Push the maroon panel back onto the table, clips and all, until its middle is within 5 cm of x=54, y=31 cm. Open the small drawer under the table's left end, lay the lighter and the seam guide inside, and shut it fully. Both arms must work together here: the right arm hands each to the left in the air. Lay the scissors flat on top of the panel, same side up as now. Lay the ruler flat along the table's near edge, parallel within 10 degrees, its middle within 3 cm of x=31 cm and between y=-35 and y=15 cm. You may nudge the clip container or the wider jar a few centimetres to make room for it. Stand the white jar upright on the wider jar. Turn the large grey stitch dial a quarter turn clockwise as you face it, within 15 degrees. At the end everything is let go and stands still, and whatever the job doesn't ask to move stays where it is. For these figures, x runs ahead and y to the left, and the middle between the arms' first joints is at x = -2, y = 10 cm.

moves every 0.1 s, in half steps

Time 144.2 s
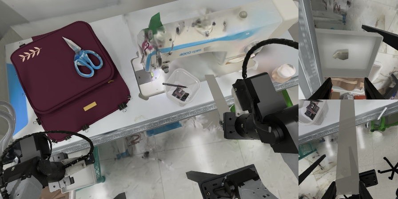C571 R559642273501598520600499499036 L430683244498600499535500406054

R499496504
R500496502
hold
hold
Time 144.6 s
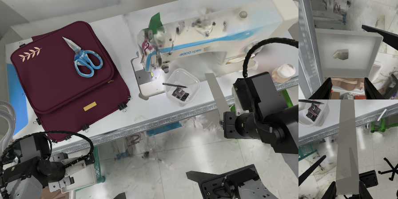C571 R559641274501598521600499499036 L430683244498600499535500406054

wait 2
R502500509512490501490
R505496520522480502490
R507496529532472502490
R506502533534468503490
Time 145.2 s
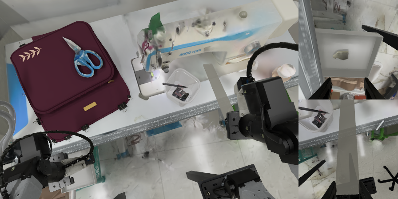C571 R560639276498595533600500506036 L430683244498600499535500406054

R498504541536466503490
R490500549538464504490
R479496557542464506490
R475494560543466509490
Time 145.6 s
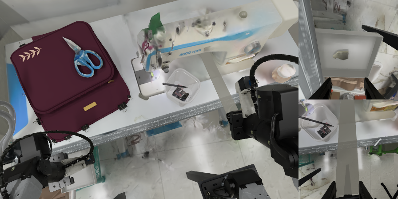C571 R561639282492587549598498518036 L430683244498600499535500406054

R476494547547474512490
R479494536550480513490
R478490530556486516490
R477476533562486518490
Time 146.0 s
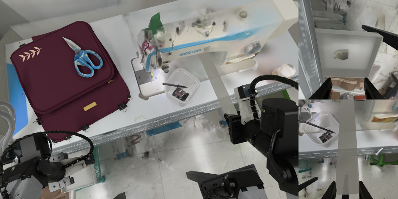C571 R561644282487578561597498523036 L430683244498600499535500406054

R476464539554488516490
R475454543542488513490
R475448543534488511490
R477452542531490510490
